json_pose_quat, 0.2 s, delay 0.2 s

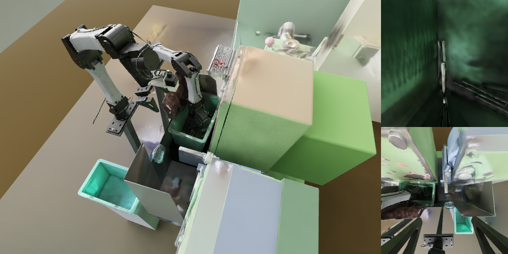R 276 -261 605, 47 -1 -88, -1 -100 1, 92. L 296 109 50, -8 47 -88, -2 -88 -47, 6. Camera 534 -695 1200, -17 50 -85, 95 31 -1
{"right": {"position": [0.276, -0.261, 0.605], "rotation": [0.007, 0.971, -0.001, 0.241], "gripper": 0.092}, "left": {"position": [0.296, 0.109, 0.050], "rotation": [0.240, -0.970, 0.003, 0.040], "gripper": 0.006}}

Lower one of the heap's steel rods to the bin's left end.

{"left": {"position": [0.297, 0.118, 0.027], "rotation": [0.261, -0.965, -0.011, 0.022], "gripper": 0.000}}
